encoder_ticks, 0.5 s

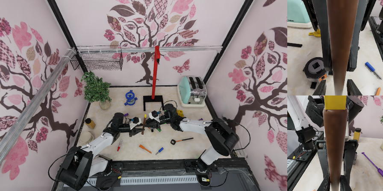R joints 38 94 45 29 -60 -17, 220 47 191, -15 97 -17, 99 15 -1, 14. L joints -23 69 25 11 53 28, 219 71 146, 17 -93 -34, -99 -17 -2, 30. Camera -127 63 894, 65 -1 -76, -3 -100 -1
2485,3122,2556,2380,1363,1860,14,1791,2837,2334,2172,2652,2371,30

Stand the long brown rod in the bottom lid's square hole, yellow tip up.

2484,3121,2557,2378,1367,1859,0,1774,2842,2314,2207,2624,2347,0
